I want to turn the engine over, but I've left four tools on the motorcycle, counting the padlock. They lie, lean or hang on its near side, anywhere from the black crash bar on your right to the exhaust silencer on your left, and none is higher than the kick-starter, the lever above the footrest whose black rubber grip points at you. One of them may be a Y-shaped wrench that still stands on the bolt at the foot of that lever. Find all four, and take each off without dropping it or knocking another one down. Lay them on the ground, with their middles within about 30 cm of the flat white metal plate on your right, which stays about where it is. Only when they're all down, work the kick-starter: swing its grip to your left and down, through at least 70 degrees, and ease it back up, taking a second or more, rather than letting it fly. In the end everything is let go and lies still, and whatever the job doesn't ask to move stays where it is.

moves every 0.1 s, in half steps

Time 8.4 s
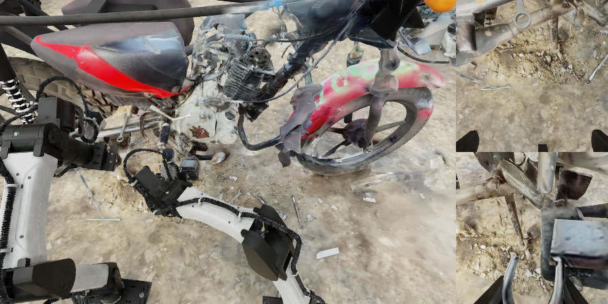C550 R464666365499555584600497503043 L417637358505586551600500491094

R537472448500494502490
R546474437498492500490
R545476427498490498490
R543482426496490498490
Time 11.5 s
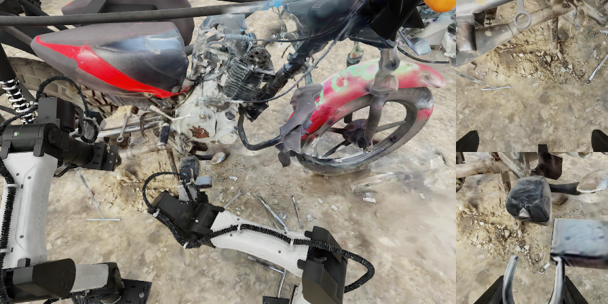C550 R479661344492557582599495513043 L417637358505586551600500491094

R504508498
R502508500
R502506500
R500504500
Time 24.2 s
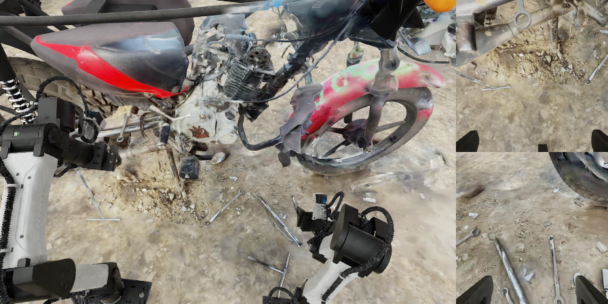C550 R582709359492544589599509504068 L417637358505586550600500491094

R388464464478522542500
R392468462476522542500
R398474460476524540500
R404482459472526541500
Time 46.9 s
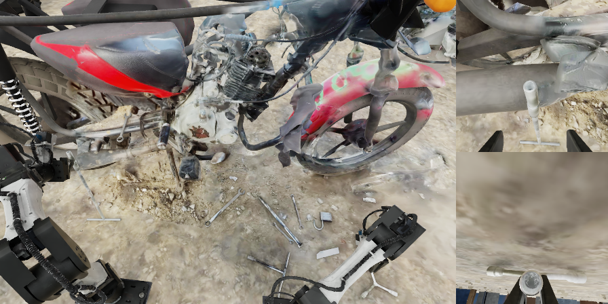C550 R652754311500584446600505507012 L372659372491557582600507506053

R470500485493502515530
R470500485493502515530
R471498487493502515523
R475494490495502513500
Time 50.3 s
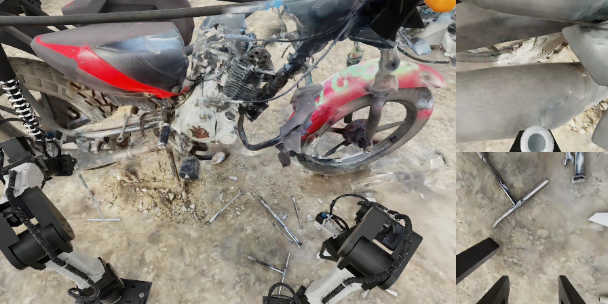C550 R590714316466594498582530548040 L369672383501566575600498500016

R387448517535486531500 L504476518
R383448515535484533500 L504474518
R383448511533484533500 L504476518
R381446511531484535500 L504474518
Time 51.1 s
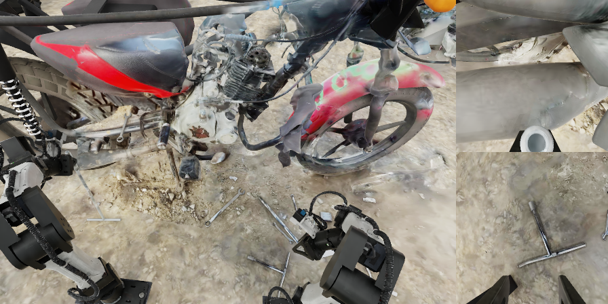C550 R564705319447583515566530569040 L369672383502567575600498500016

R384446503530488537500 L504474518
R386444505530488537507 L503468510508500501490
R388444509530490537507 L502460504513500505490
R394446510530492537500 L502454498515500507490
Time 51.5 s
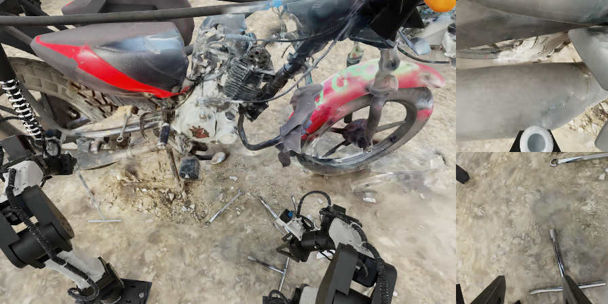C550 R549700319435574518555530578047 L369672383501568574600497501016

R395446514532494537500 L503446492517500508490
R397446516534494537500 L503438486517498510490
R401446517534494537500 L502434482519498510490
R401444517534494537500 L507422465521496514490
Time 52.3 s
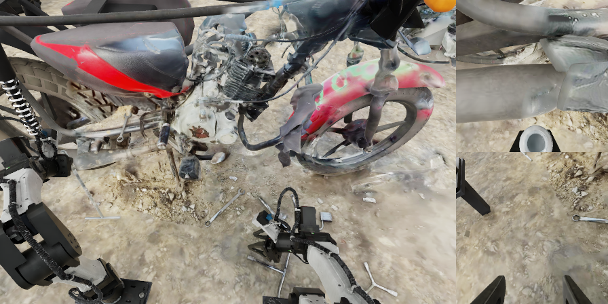C550 R525694320420555525543523587047 L372663376496562578600501504016

R419444510529488533500 L509426445524494520490
R417438510531488535500 L507424451524494520490
R421436516533488535500 L503438470520498516490
R423434515533488533500 L500454482515500513490
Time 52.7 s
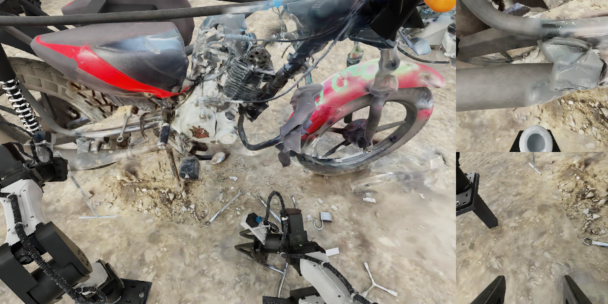C550 R514691319414544524536520591047 L373657370491558581600505508016

R425432515535490533500 L499470488511500511490
R425434515535492531500 L499472490511500511490
R427436513535492531500 L499470492511502511490
R429432515535492531500 L499468492513502511490
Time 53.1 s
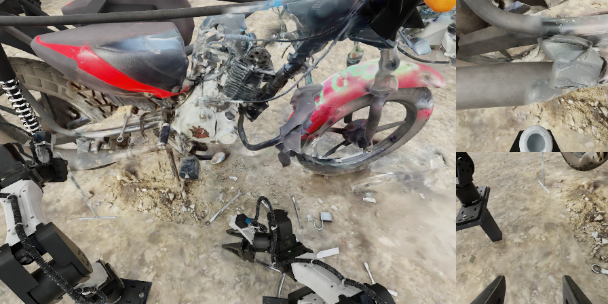C550 R503689320409535522529516594047 L373657370491558581600505508016

R447434513533496527500 L499468492513502511490
R455432510533496527500 L497468492513502511490
R458434506531496525500 L497468492513502511490
R458442500528494523500 L499466492513502511490
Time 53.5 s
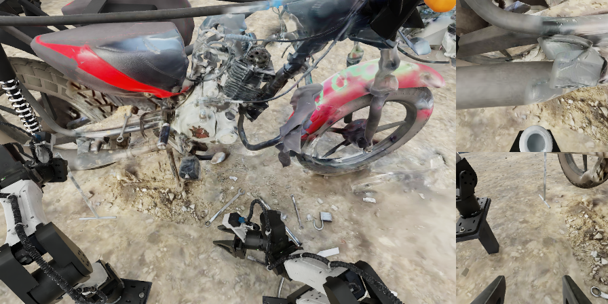C550 R497686321407528523527510596047 L373657370491558581600505508016

R462446498526494524500 L499468494513502511490
R472446499524494522500 L499468494513502511490
R476446496522494520500 L499466494513502511490
R475446494522494520500 L499466494513502511490
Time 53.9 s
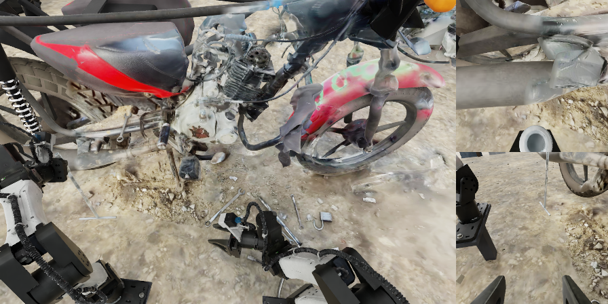C550 R493685322406523523526507596047 L373657370491558581600505508016

R473448491522492518500 L499466494513502511490
R473450493520494518500 L499468494513502511490
R475448494520494518500 L499466494513502511490
R479448494520494518500 L499468494513502511490
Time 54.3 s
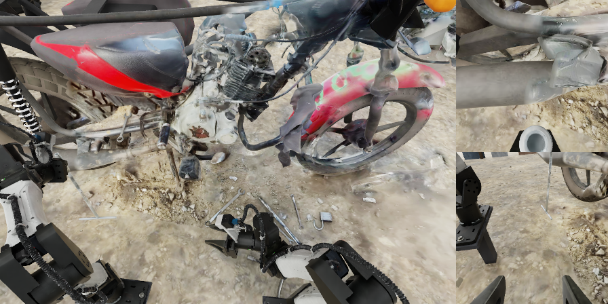C550 R491685322405521522524505597047 L373657370490558581600505508016

R484448496518496516500 L500468496513502511490
R487446495518496516500 L498470496513502511490
R487448493518496516500 L498468496513502511490
R487450493515494515500 L498468498513502511490
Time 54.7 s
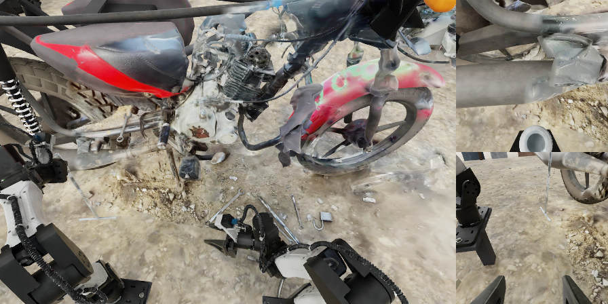C550 R490684322405520523524504597047 L373657369490558581600505508016

R489452493515494515500 L498466498513502511490
R489454493515494515500 L498466498513502511490
R489454493513494515500 L498468498513502511490
R489454491513494515500 L498468498513502511490
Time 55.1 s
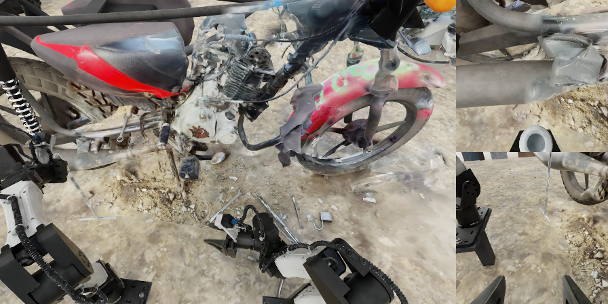C550 R490684322405520523524504597047 L373657369490558581600505508016

R489454491513494515500 L498468498513502511490
R489454491515494515500 L498468498513502511490
R489454491515494513500 L498468498513502511490
R489456491513494513500 L498468500511502511490
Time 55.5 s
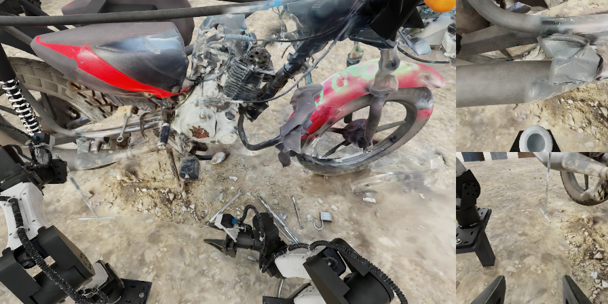C550 R490684322405519523524504597047 L374656368490557582599505509016

R489456491513494513500 L496472504511502509490
R489456491513494513500 L495482507507502507490
R489456491513494513500 L495490507505502506490
R489456491513494513500 L494492505505500506490
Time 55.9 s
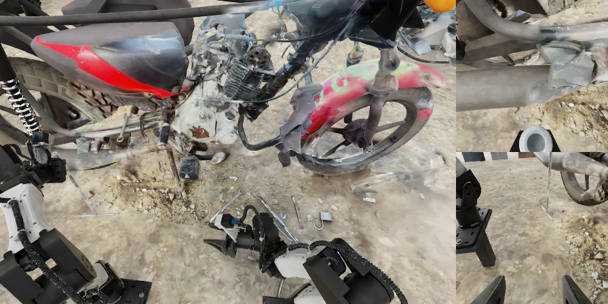C550 R490684322404519523524504597047 L374654369489555583599507508016

R491456493513494513500 L494492505505500506490
R493460495513496511500 L494492505505500506490
R496470496511496509500 L494490505503500506490
R496478496507496505500 L494490505503500506490
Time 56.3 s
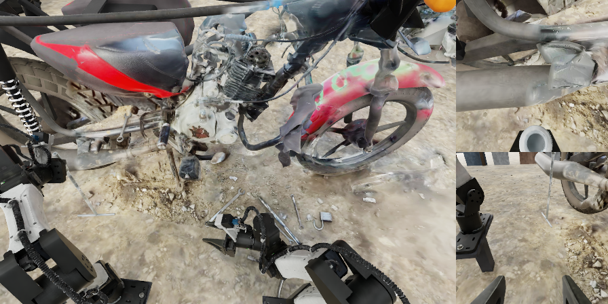C550 R489681322404515523523501597047 L374654369489555583599507508016

R498484496505496506500 L494490505503500506490
R498486496504496504500 L494490505503500506490
R498486496504496504500 L494490505503500506490
R498486496504496504500 L494490505
R498486496504496504500 L494490505503500506490
R497486494504496504500 L494492503
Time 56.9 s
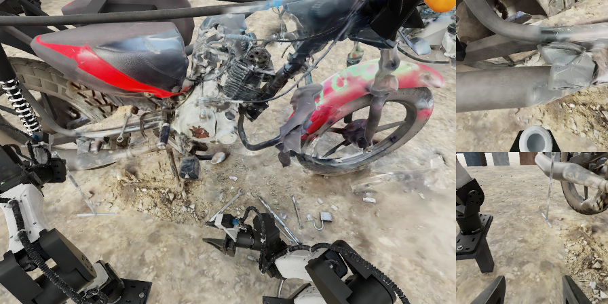C550 R489680322404514523523500597047 L374654369489554583599507508016

R498486496504496504500 L496492502
R498486496504496504500 L496494502
R498486496504496504500 L498496500
R498486496504496504500 L498496500
R498486496504496504500 L498496500
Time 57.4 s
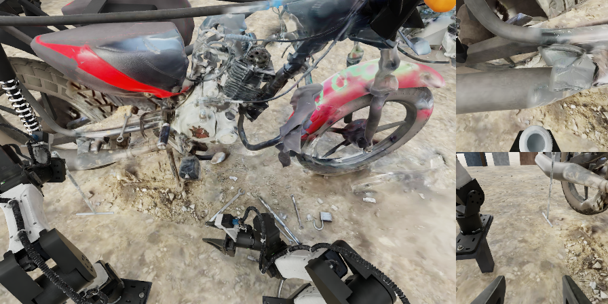C550 R489680322404514523523500597047 L374654369489554584599508508016

R498486496504498504500 L515494493500508502490
R498488496 L533490485500516502490
R498492498 L560488474500526500490
R498496498 L583492464498536496490
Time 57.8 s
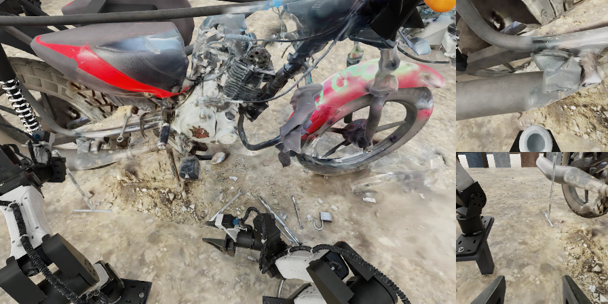C550 R489679321403513522522499597047 L377650368492551586599512502016

L579504464493532493490
L587514460489536489490
L592520457487538487490
L592518457487538487490
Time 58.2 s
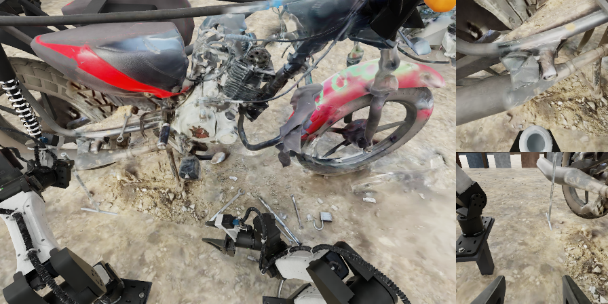C550 R489679321403512522522499597047 L387648363504551586598514487016

L600512454489540487490
L604506454489544487490
L600506458489542487490
L608502456489544485490
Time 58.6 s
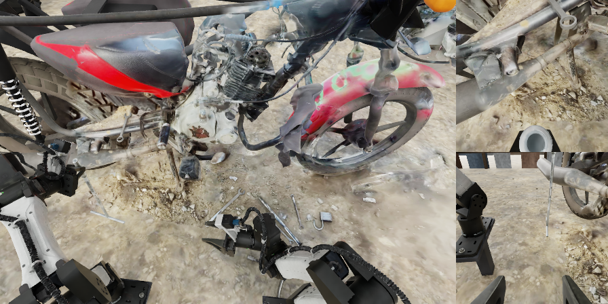C550 R489678321403512522522499598047 L398649358517553583595513472016

L612494453491546485490
L606488454493544487490
L610486451493544485490
L612488449491546485490
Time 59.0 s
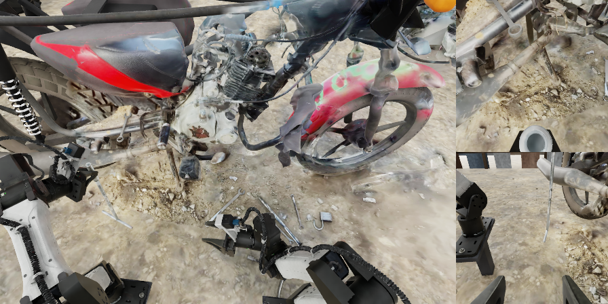C550 R489678321403512522522499598047 L409647353531554578588514455016

L606490450488542483490
L607490446488544481490
L611490443486544481490
L605492444486542481490
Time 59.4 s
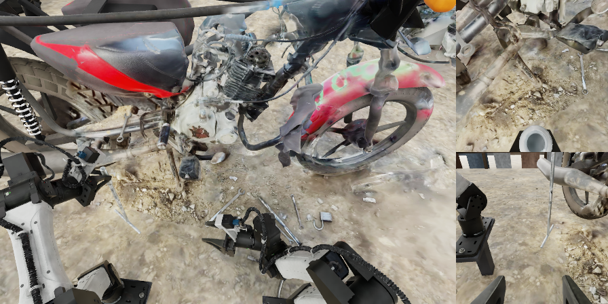C550 R489678321403512522522499598047 L422645349545555570578515439016

L607488442486542479490
L607488438484542479490
L599488442482538482490
L601488438482540482490
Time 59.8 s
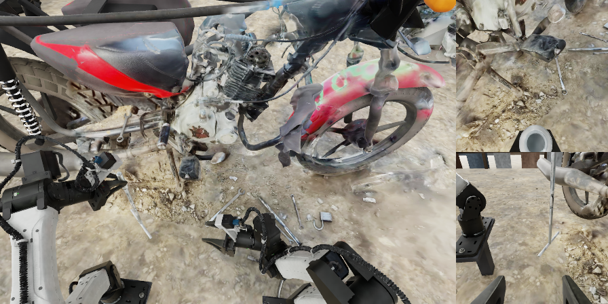C550 R489678321403512522522499598047 L434644344557555562566515426016

L599488438480538482490
L589490441478534482490
L587490441476534484490
L585490442475532486490
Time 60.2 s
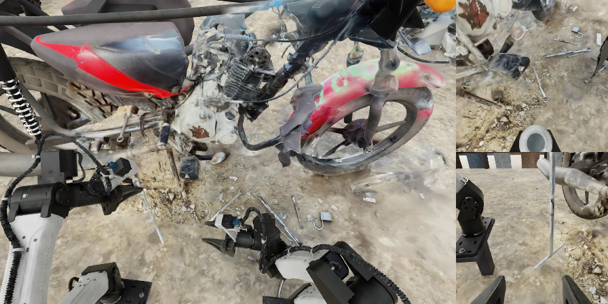C550 R489678321403512522522499598047 L449641337571553546547513413016

L577492446477530488490
L576490451479528490490
L572490457481526494490
L569490463484526496490
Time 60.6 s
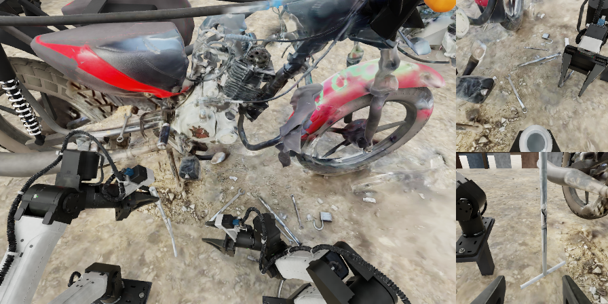C550 R489678321403512522522499598047 L462640329580553529529508405016

L559490470484522498490
L546492480484516498490
L541496486486512499490
L533498491486510501490
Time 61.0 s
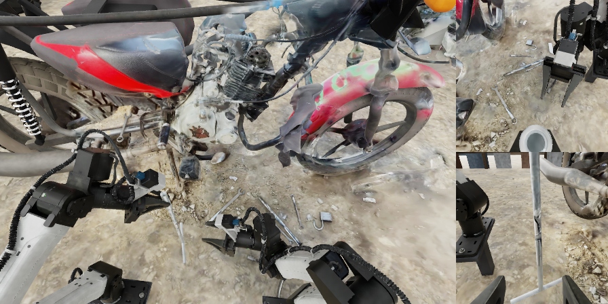C550 R489678321403512522522499598047 L469638325584551519519507402016

L529500491486508501490
L522502496486504501490
L520502496486504503490
L520502494486506503490
